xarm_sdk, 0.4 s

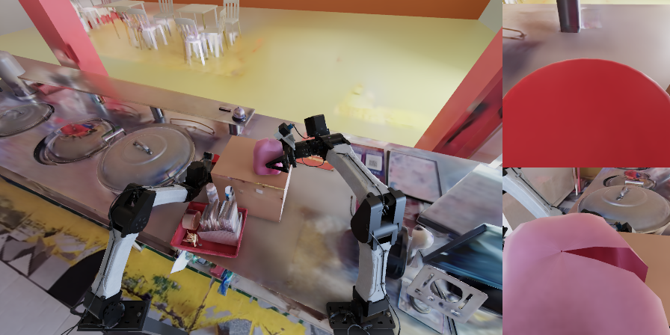R 435 -123 306, 8 94 -33, 99 -10 -5, 95. L 602 132 65, 89 -30 -36, -32 -95 -2, 76. Camera -108 -70 836, 68 2 -74, 0 -100 -2
right.set_servo_cartesian([435.4, -123.4, 305.6, -171.4, -70.4, 76.3])
right.set_gripper_position(850)
left.set_servo_cartesian([602.4, 132.3, 65.1, -177.1, -69.0, -21.6])
left.set_gripper_position(683)

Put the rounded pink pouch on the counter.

right.set_servo_cartesian([436.4, -123.7, 305.6, -173.1, -70.8, 77.9])
right.set_gripper_position(720)
left.set_servo_cartesian([579.5, 140.7, 76.4, -176.7, -69.3, -22.0])
left.set_gripper_position(847)
